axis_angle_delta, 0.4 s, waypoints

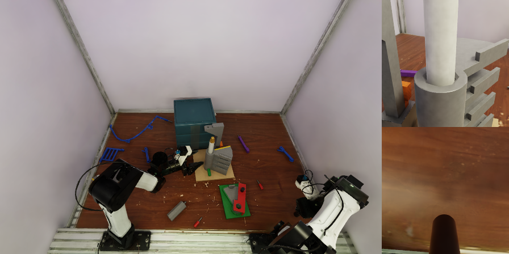R 104 -413 118, 13 -1 -99, 12 -99 2, 44. L 314 9 149, 38 -92 -3, -92 -38 1, 63. Camera -110 35 874, 64 1 -77, 2 -100 0

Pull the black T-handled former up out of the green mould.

right position: 0.1 -1.4 -2.3; rotation: 0.03 -0.86 0.50 2.9; gripper: 0.0
left position: 0.0 0.0 0.0; rotation: -0.46 -0.87 -0.15 0.1; gripper: 6.4
